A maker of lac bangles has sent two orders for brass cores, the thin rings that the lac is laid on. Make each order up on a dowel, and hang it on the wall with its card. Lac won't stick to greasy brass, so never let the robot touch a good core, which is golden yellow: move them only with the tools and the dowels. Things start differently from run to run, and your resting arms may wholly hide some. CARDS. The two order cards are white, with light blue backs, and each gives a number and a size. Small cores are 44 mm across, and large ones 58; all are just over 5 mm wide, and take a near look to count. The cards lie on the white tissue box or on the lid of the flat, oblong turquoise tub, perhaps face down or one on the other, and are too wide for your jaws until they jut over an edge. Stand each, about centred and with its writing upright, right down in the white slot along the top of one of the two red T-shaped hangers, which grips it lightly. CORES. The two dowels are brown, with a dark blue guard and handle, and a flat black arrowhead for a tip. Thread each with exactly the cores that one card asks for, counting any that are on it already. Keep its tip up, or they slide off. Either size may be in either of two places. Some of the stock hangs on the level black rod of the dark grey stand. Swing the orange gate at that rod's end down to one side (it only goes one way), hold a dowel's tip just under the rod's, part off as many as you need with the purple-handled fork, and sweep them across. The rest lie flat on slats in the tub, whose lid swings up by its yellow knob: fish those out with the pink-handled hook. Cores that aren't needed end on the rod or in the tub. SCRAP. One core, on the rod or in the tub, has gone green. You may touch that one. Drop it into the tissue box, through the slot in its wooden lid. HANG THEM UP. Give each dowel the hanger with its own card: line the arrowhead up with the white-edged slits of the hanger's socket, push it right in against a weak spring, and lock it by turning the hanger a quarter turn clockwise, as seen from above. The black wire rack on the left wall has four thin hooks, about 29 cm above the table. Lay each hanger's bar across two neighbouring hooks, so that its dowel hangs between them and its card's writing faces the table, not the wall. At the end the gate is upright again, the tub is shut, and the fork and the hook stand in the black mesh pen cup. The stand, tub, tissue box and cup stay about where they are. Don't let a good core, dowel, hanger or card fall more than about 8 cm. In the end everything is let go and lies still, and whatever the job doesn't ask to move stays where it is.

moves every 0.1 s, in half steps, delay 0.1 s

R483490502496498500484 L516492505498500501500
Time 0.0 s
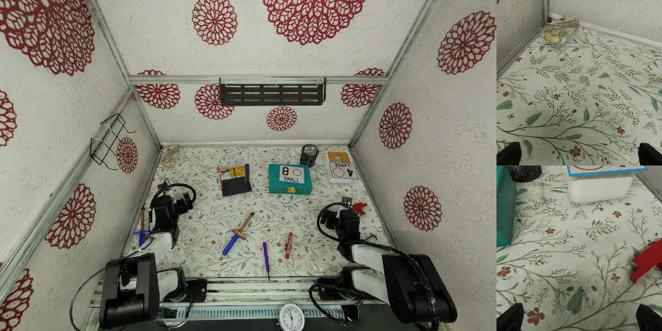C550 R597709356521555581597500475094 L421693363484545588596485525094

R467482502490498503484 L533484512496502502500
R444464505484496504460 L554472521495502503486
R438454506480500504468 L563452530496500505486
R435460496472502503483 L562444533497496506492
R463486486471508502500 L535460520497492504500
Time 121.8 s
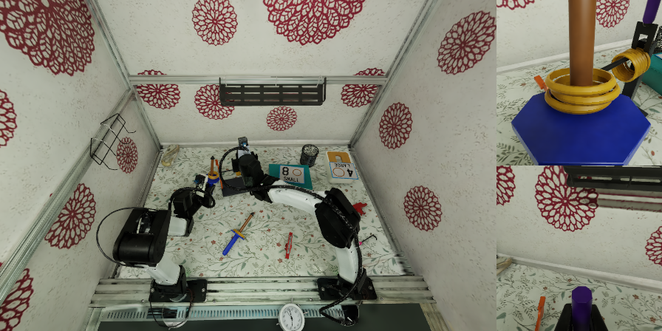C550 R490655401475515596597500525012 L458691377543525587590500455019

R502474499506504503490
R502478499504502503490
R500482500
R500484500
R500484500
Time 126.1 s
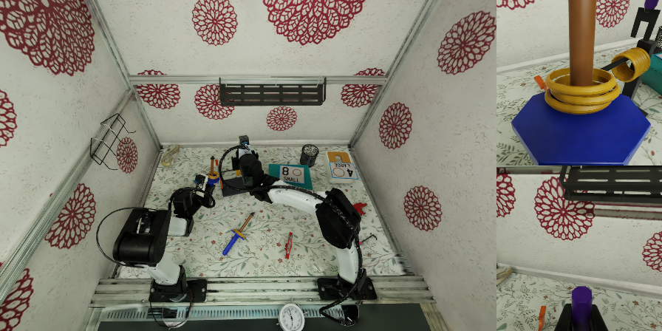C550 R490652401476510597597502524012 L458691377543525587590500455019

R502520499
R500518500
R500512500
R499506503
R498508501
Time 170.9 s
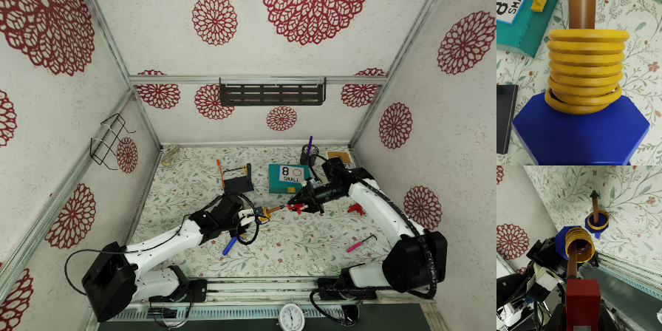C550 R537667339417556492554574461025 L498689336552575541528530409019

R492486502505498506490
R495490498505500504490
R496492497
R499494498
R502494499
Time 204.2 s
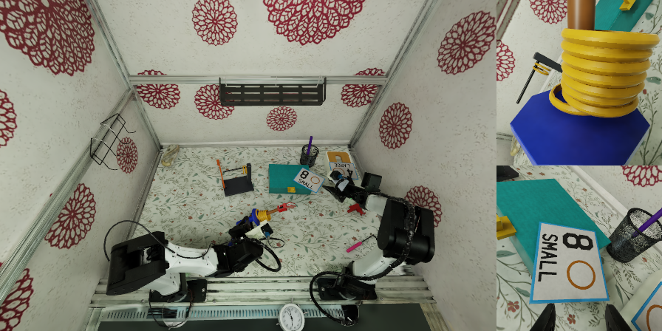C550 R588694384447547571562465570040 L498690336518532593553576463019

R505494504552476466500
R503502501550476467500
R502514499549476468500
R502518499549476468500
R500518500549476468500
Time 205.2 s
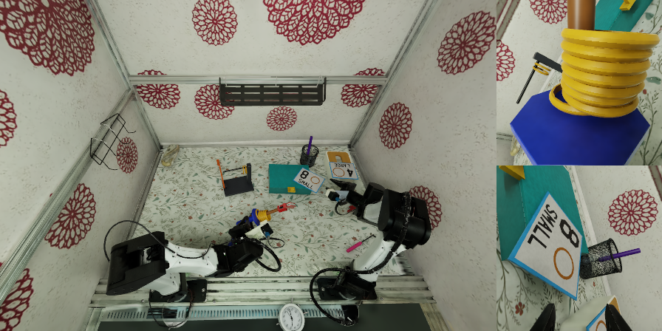C550 R592698385444525579523413544040 L498690336518532593553576463019

R498526492549478468500
R498524492543480470500
R495520491539482475500
R495516494532484479500
R495516494526486482500
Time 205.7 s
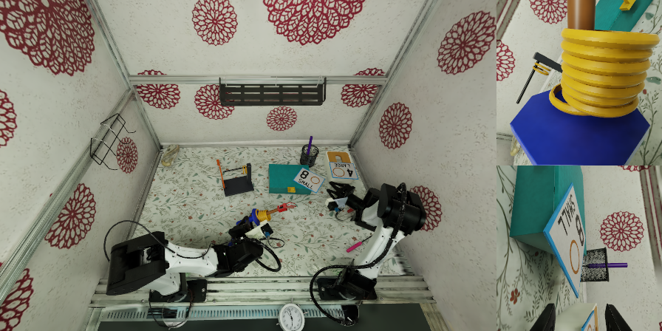C550 R593704385439515578503402521040 L498690336518532593553576463019

R498516496525488482500
R501518497524490485500
R498516496515492490500
R496512497510492493500
R496506497509494495500
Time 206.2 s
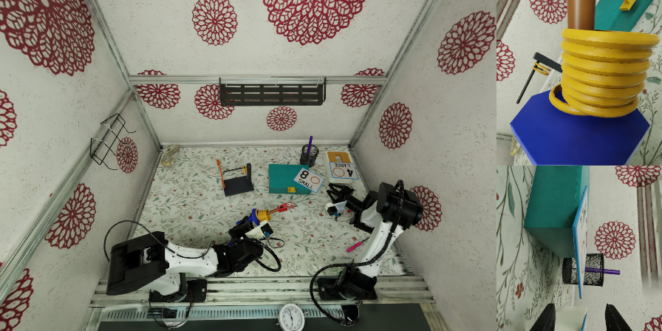C550 R594706385436511576495401511040 L498690336518532593553576463019

R496508497505496497500
R495510496
R495512496
R495514496
R495514496
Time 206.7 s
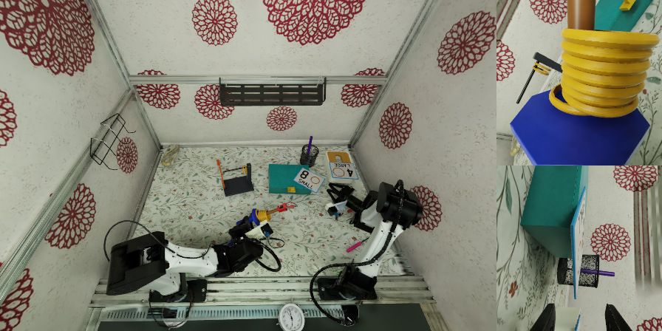C550 R594705385436510576493400507040 L498690336518532593553576463019

R495512496
R496508497
R497504499
R497504499
hold
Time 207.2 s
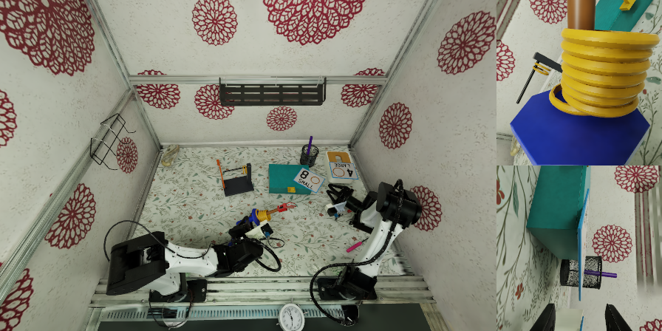C550 R593706384435510575493401507040 L498690336518532593553576463019

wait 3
R494500505
R490500512
R480502526
R472502537
R478500536
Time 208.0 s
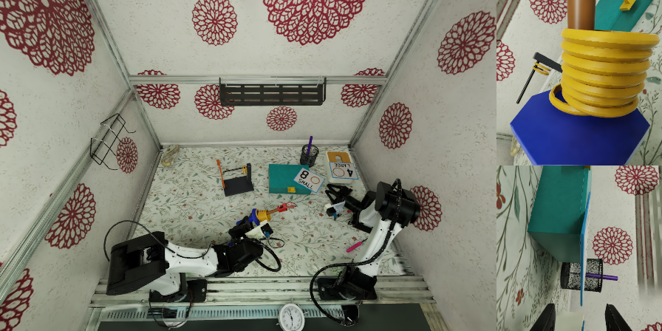C550 R591707386434510574493401507040 L498690336518532593553576463019

R485500535498506501495
R490500532496508502495
R490500532496506502500
R488500529497506504500
R495500525497506504500
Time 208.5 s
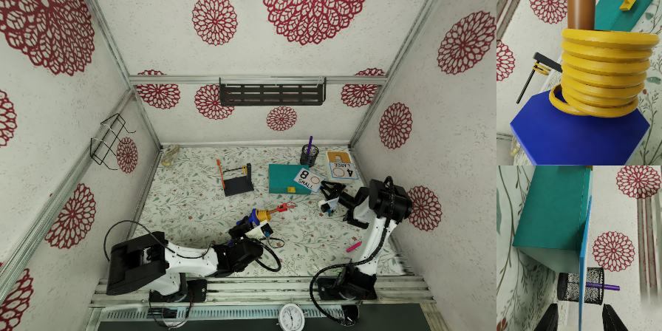C550 R587707390433510574492401506036 L498690336518532593553576463019

R496502522497508504500
R494498523496506502500
R492496524498506501500
R494496523498506501500
R499500519496506502500
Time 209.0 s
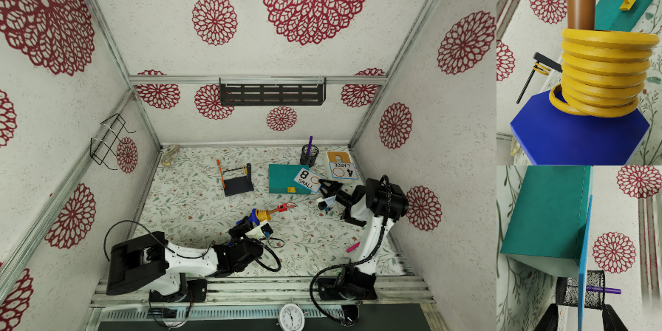C550 R584707393433510574492401506036 L498690336518532593553576463019

R503502514496506505500
R504502512496506505500
R503502510496506505500
R503498510496506502500
R503498510
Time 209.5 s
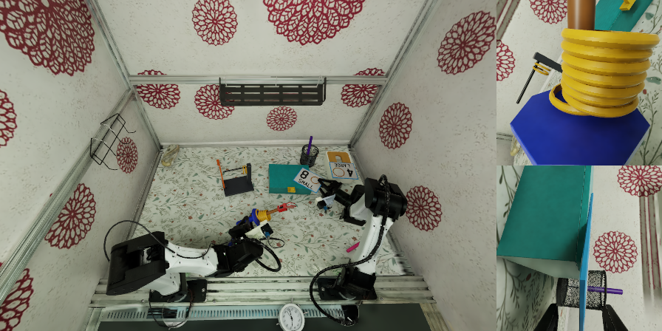C550 R584708394434510574493401507036 L498690336518532593553576463019

R502498508
R501496506
R502498504
hold
hold
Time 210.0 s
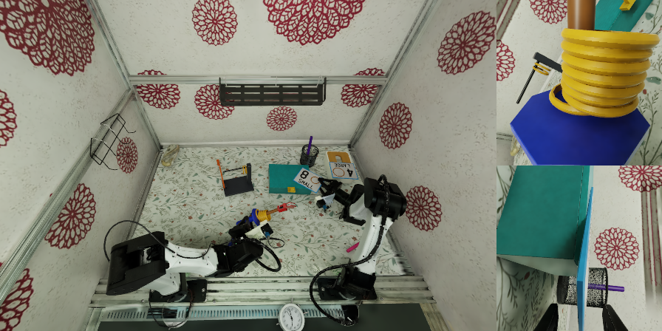C550 R584708395436511576493401508036 L498690336518532593553576463019

hold
hold
R500496500
R500494500
R500494500
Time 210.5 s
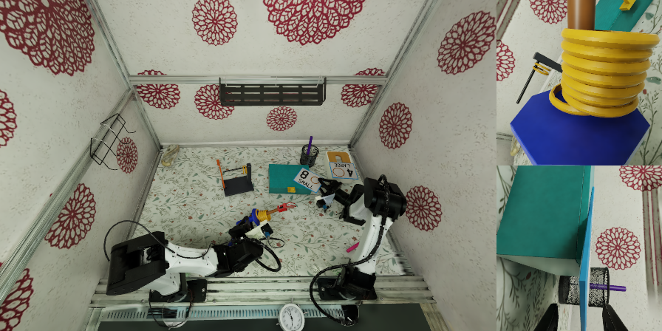C550 R584708395436511576494401509036 L498690336518532593553576463019

R500492500502498499490 L495500496494500497490
R500488500502498499490 L492498493486502491490
R500482500504498500481 L487498489475502482490
R500476500504498500486 L488498486465504476490
R500478500504498500490 L493502486456504471490
R499480498 L501506488451506472490
